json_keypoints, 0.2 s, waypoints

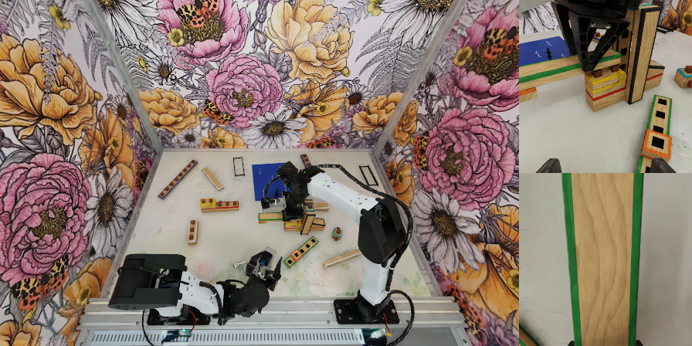R 304 -54 97, -1 22 -97, 100 5 0, 31. L 145 2 110, 85 -49 -20, -50 -87 2, 54. Camera -124 54 866, 64 -1 -77, -1 -100 1
{"right": {"points": [305.1, -80.3, 214.0, 278.5, -55.0, 97.0, 329.5, -52.3, 97.1]}, "left": {"points": [43.2, 61.2, 133.6, 126.4, -30.0, 110.5, 163.2, 33.9, 108.8]}}

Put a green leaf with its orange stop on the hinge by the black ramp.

{"right": {"points": [300.9, -86.0, 212.9, 291.9, -63.8, 94.9, 311.9, -63.4, 95.2]}, "left": {"points": [43.3, 60.8, 130.8, 126.2, -30.1, 105.7, 163.4, 34.1, 105.7]}}
